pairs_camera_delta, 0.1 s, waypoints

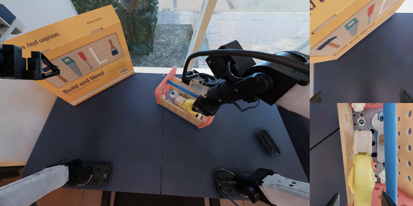R 163 3 432, -20 22 95, 62 -72 30, 50. L -321 -89 315, 6 -5 100, 100 4 -5, 92. Camera 559, -2 -44 -90

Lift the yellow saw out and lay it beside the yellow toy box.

R: position x=-1 y=+6 z=+13 rotation rx=-1.1 ry=+1.1 rz=+1.1 grip=-1 | L: position x=+0 y=+0 z=+0
